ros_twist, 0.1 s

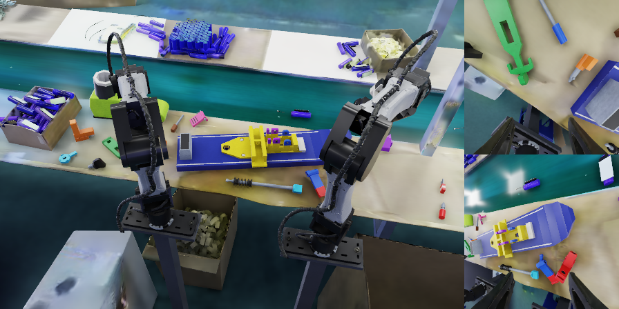R 281 -268 189, 41 43 -81, -2 -88 -48, 64. L 181 316 106, 5 8 -100, 65 -76 -2, 63. Camera -579 -89 970, 66 12 -74, 19 -98 0

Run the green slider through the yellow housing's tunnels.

right_twist: {linear: {x: 0.000, y: 0.000, z: 0.000}, angular: {x: 0.00, y: 0.00, z: 0.00}}
right_gripper: {position: 0.064}
left_twist: {linear: {x: -0.026, y: 0.063, z: -0.094}, angular: {x: 0.00, y: -0.01, z: 0.55}}
left_gripper: {position: 0.063}
